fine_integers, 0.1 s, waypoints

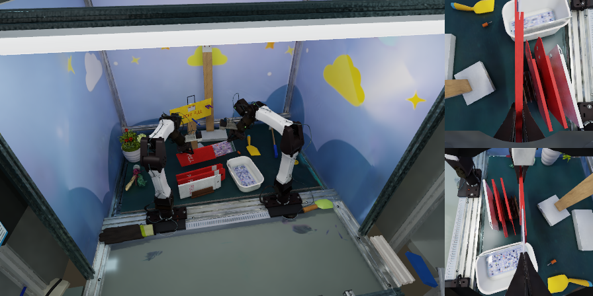R 253 -58 257, 7 59 -81, 100 -3 6, 1. L 261 148 194, 3 -51 -86, -100 2 -5, 9. Camera -795 143 1051, 77 -12 -62, -15 -99 0
25291,-5754,25686,-18889,-18771,-6830,102,26114,14837,19393,19072,-19672,5718,923

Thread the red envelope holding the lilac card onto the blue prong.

25290,-5803,25650,-18920,-18781,-6806,0,26344,15043,18875,19782,-20661,4672,584
